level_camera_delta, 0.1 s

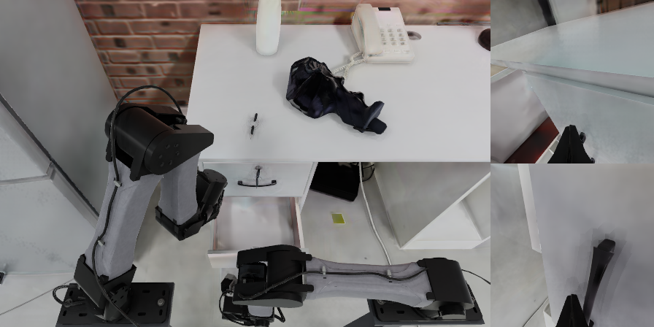R 56 952 293, 5 55 83, -5 -83 55, 0. L -76 707 444, 15 62 77, 21 -78 58, 0. Camera 1002, 1 80 60, 100 -1 0

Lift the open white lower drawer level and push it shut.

R478492504505498507500 L500500500500500500500
